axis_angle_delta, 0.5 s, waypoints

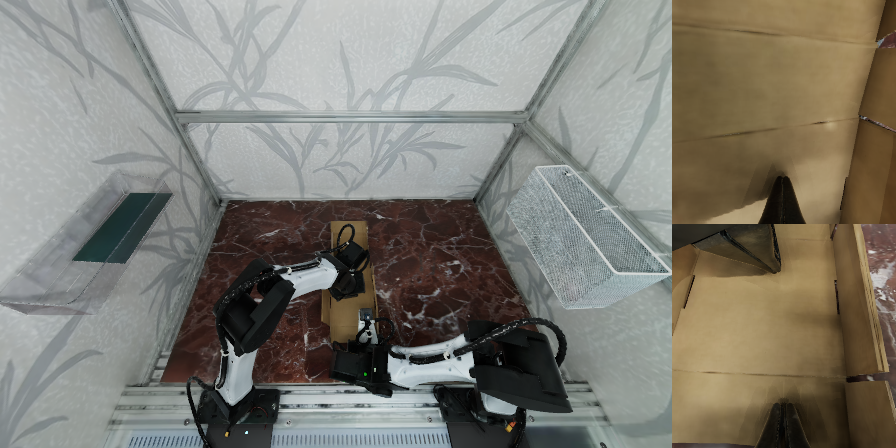R 168 -22 17, 69 3 -73, 4 -100 0, 0. L 306 -4 16, 15 -33 -93, 2 -94 33, 0. Camera -49 60 798, 64 0 -77, -1 -100 0

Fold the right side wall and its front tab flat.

right position: 0.8 -4.7 1.3; rotation: -0.58 -0.68 -0.44 1.1
left position: -0.8 0.9 -2.3; rotation: 0.58 0.80 0.13 3.7
